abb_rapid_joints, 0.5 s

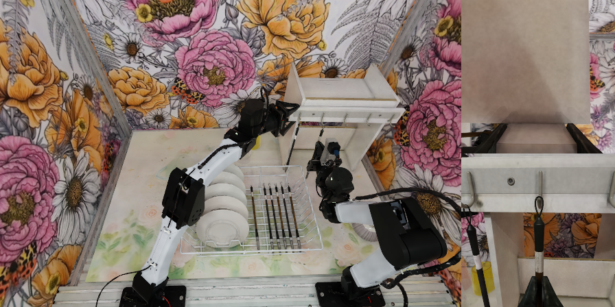R joints 10 91 30 70 10 -1, 429 -260 237, 99 0 16, 0 -100 0, 6. L joints -38 134 125 8 27 -91, 492 -166 333, 43 -90 -1, 1 -1 100, 59. Camera -137 63 868, 65 -1 -76, -2 -100 -1
T_ROB_R: MoveAbsJ [9.8,90.6,29.7,70.3,9.6,-1.4], vmax, fine, tool0;
T_ROB_R: g_MoveTo 6.4;
T_ROB_L: MoveAbsJ [-37.6,133.5,125.2,7.8,27.0,-90.6], vmax, fine, tool0;
T_ROB_L: g_MoveTo 59.3;

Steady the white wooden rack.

T_ROB_R: MoveAbsJ [9.2,94.0,32.1,71.6,9.2,-1.2], vmax, fine, tool0;
T_ROB_R: g_MoveTo 0.0;
T_ROB_L: g_MoveTo 46.8;
